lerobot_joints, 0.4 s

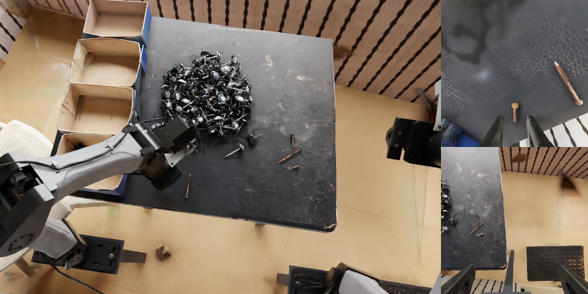R joints -14 76 99 -84 -5 -11, 274 -357 317, 48 -1 -88, -3 -100 0, 92. L joints -41 96 56 -50 1 -4, 207 138 32, -1 1 -100, -60 -80 0, 26. Camera 15 -39 903, 32 4 -95, 14 -99 0
{"right_j1.pos": -13.8, "right_j2.pos": 76.1, "right_j3.pos": 99.0, "right_j4.pos": -84.3, "right_j5.pos": -5.2, "right_j6.pos": -10.6, "right_grip.pos": 100, "left_j1.pos": -40.6, "left_j2.pos": 95.7, "left_j3.pos": 55.8, "left_j4.pos": -50.1, "left_j5.pos": 0.9, "left_j6.pos": -3.6, "left_grip.pos": 29}

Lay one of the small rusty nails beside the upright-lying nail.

{"right_j1.pos": -13.8, "right_j2.pos": 76.1, "right_j3.pos": 99.0, "right_j4.pos": -84.3, "right_j5.pos": -5.2, "right_j6.pos": -10.6, "right_grip.pos": 100, "left_j1.pos": -40.6, "left_j2.pos": 98.8, "left_j3.pos": 54.9, "left_j4.pos": -49.9, "left_j5.pos": 1.0, "left_j6.pos": -3.1, "left_grip.pos": 29}
